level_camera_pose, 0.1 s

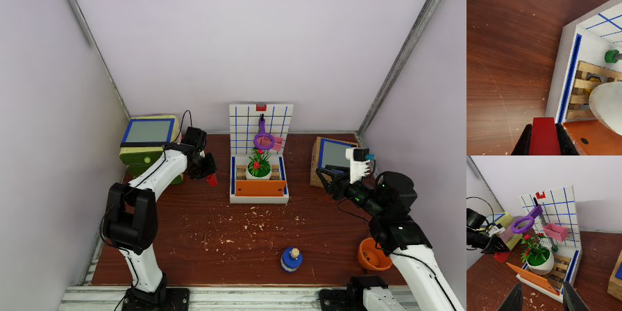R 260 574 409, -55 20 81, 82 33 47, 38. L -96 747 530, 30 89 34, 91 -38 19, 22. Camera 883, -1 78 63, 100 1 0
R565643352445520581582533547038 L476687382530589534591462519022

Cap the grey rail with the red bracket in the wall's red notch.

R560640352446515583578547542039 L486673381551573546577438514010
